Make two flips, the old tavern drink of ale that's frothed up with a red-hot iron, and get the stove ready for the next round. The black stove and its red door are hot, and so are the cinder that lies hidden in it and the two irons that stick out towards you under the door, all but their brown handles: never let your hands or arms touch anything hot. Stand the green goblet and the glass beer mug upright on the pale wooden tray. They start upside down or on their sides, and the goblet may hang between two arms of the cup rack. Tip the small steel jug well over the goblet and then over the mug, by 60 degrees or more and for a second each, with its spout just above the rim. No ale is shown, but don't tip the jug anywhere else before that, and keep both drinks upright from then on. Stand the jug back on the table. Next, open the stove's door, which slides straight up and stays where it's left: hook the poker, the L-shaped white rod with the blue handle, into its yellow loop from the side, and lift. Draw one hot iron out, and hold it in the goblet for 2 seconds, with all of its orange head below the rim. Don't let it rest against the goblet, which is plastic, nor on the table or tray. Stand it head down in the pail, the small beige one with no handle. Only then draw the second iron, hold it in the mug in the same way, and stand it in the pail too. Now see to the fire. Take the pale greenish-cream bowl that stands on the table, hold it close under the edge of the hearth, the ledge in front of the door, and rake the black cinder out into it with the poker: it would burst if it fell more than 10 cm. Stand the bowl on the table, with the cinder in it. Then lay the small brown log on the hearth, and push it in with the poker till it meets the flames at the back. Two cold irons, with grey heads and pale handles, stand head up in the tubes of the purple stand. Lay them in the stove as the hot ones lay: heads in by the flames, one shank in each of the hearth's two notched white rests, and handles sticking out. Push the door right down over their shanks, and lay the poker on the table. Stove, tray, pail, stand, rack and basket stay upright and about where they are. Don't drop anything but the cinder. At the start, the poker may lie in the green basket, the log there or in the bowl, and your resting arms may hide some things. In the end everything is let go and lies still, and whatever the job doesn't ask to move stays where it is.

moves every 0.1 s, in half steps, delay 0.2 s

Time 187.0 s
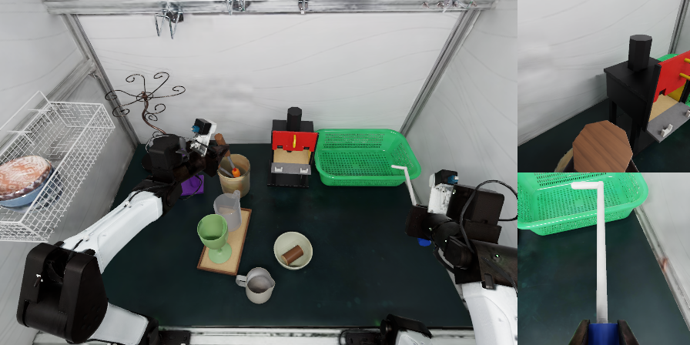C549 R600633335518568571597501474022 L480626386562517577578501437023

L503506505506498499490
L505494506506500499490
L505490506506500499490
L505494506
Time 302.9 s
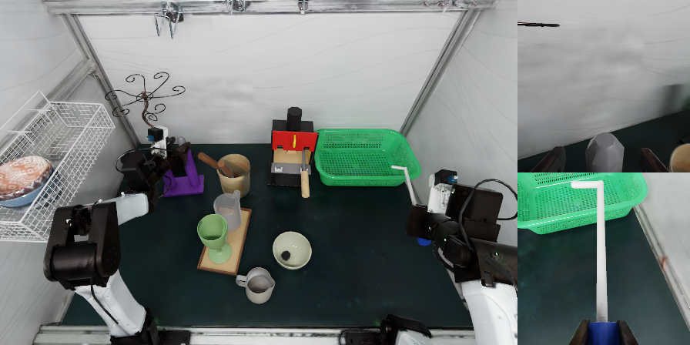C549 R601633335519569570596501474022 L441637405540499592592498460056

hold
hold
L500498500500500500460
L500500500500500500460
L500500500500500500463
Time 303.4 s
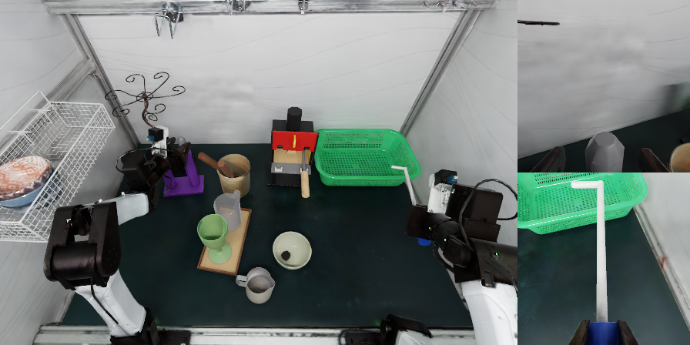C549 R601633335519569570596501474022 L441637405540499592592498460037

L500500500500500500476
L500500500500500500476
L500500500500500500476
L500490500497500499490
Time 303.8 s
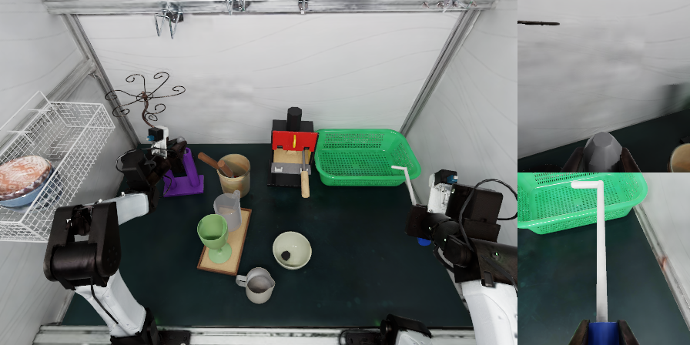C549 R601633335519569570596501474022 L441637405540499592592498460025

L500480500
L499460498
L500440496
L501420493
L501400488
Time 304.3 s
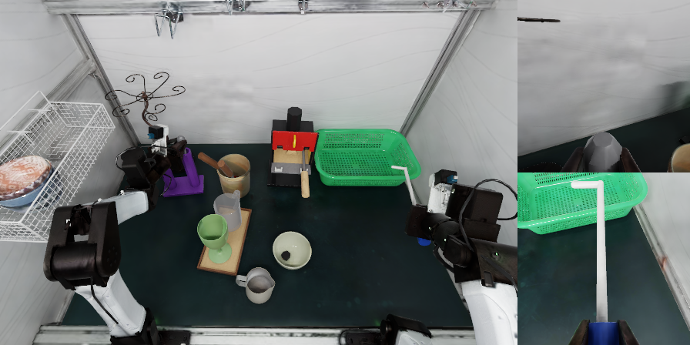C549 R601633335519569570596501474022 L441637407539503592592496461025

L502392486507500501490
L502392486507500501490
L502394486507500501490
L502398486507500501490
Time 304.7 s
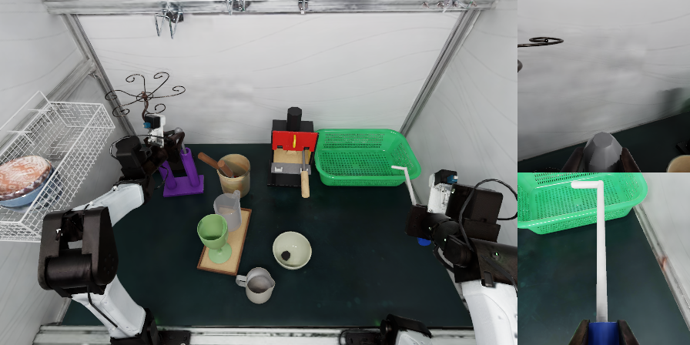C549 R601633335519569570596501474022 L441626407539504592592495461025

L501400484507500501490
L501392484509500500490
L502372481513500500490
L503358479517500499490
